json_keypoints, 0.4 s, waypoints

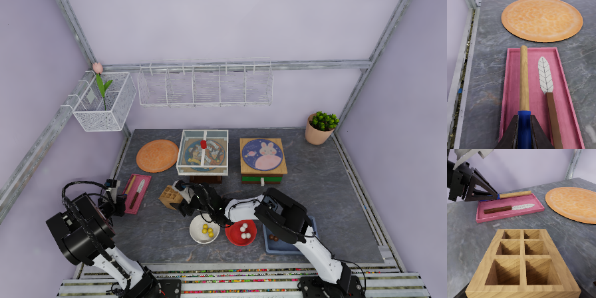R 322 244 66, 40 86 -33, 91 -42 0, 70. L 341 480 39, 81 -15 -57, -18 -98 1, 13. Camera -113 52 887, 64 0 -77, -2 -100 -1
{"right": {"points": [274.5, 141.7, 106.1, 281.2, 263.3, 66.4, 362.7, 225.6, 66.0]}, "left": {"points": [244.5, 498.2, 107.9, 338.2, 463.6, 39.3, 344.1, 496.4, 38.9]}}

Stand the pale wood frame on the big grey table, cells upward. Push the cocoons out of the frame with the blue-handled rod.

{"right": {"points": [278.9, 146.7, 97.2, 301.5, 263.6, 60.8, 360.3, 233.6, 61.0]}, "left": {"points": [246.9, 498.2, 91.1, 342.6, 469.8, 23.8, 346.1, 489.5, 23.4]}}
